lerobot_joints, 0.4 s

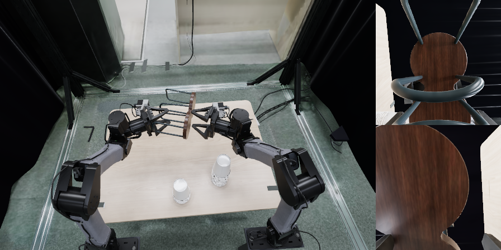R joints 18 102 57 42 -46 89, 419 -42 246, 44 90 -3, -4 -1 -100, 91. L joints -12 105 61 47 60 -92, 425 73 268, 31 -95 2, -1 1 100, 72. Camera -86 9 954, 56 -2 -83, -7 -100 -2
{"right_j1.pos": 18.1, "right_j2.pos": 102.0, "right_j3.pos": 56.9, "right_j4.pos": 42.2, "right_j5.pos": -46.3, "right_j6.pos": 88.6, "right_grip.pos": 99, "left_j1.pos": -11.9, "left_j2.pos": 104.6, "left_j3.pos": 61.3, "left_j4.pos": 47.2, "left_j5.pos": 59.6, "left_j6.pos": -92.4, "left_grip.pos": 78}

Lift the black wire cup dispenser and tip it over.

{"right_j1.pos": 16.4, "right_j2.pos": 98.4, "right_j3.pos": 54.5, "right_j4.pos": 43.2, "right_j5.pos": -47.3, "right_j6.pos": 88.0, "right_grip.pos": 100, "left_j1.pos": -11.6, "left_j2.pos": 105.4, "left_j3.pos": 61.1, "left_j4.pos": 46.0, "left_j5.pos": 59.2, "left_j6.pos": -91.9, "left_grip.pos": 33}
